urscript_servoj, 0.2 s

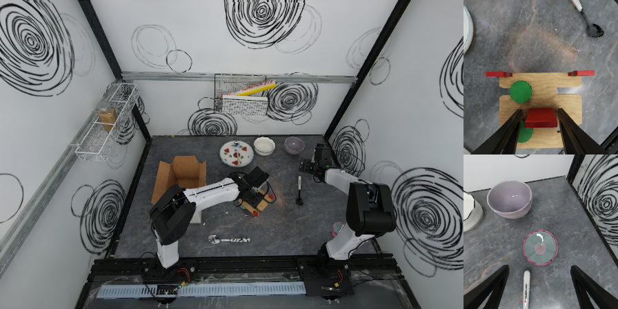R joints -4 97 56 -5 8 9, 440 -353 100, 68 -19 -71, -26 -96 1, 90. L joints -53 104 76 -36 -4 -7, 267 -40 101, 32 -32 -89, -71 -71 0, 55. Camera -138 82 884, 64 -3 -77, -2 -100 2
servoj([-0.0732, 1.6904, 0.9784, -0.0932, 0.1407, 0.1565]) # right
rq_move(3) # right
servoj([-0.9315, 1.8186, 1.3326, -0.6271, -0.0751, -0.1221]) # left
rq_move(100) # left

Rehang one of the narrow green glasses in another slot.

rq_move(0) # right
servoj([-0.9357, 1.7874, 1.3485, -0.6755, -0.0776, -0.1255]) # left
